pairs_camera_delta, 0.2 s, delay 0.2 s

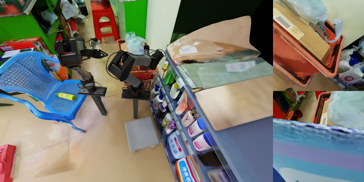R 21 -251 961, -48 -43 76, 87 -11 49, 43. L -257 -292 982, 82 -7 57, 57 24 -78, 63. Camera 786, 0 -56 -83

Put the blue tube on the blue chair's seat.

R: position x=-45 y=-39 z=-1 rotation rx=+3.3 ry=-9.6 rz=-10.1 grip=-7 | L: position x=+43 y=-21 z=+0 rotation rx=+11.8 ry=+11.6 rz=+7.4 grip=-1
